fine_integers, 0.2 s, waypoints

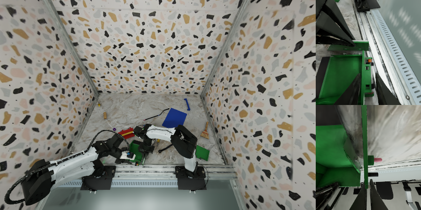R 80 7 55, -49 14 -86, -28 -96 0, 7. L 59 98 57, -20 -69 -70, -96 26 2, 33. Camera -133 -52 872, 64 -3 -76, 0 -100 4
8017,679,5507,-29347,4172,8050,654,5941,9824,5708,14830,-19184,6011,3336

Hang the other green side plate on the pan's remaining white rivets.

7977,708,5513,-29384,4234,8095,58,6467,9501,5770,14908,-19357,6336,3394
